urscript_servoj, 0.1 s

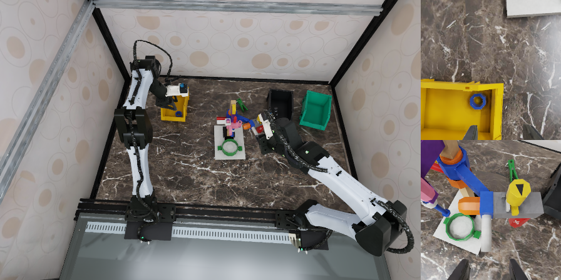R joints 40 63 54 -34 10 9, 272 -123 217, 66 32 -69, 43 -90 -1, 36. L joints 1 132 129 -86 27 90, 451 243 150, 3 -46 -89, -100 -4 -1, 42. Camera -156 48 978, 46 3 -89, 5 -100 0
servoj([0.6896, 1.1037, 0.9375, -0.6006, 0.1680, 0.1599]) # right
rq_move(157) # right
servoj([0.0118, 2.3011, 2.2460, -1.4979, 0.4760, 1.5690]) # left
rq_move(141) # left

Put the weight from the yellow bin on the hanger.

servoj([0.6906, 1.1046, 0.9375, -0.5985, 0.1702, 0.1621]) # right
rq_move(156) # right
servoj([0.0364, 2.4370, 2.4097, -1.5429, 0.4083, 1.6064]) # left
rq_move(140) # left
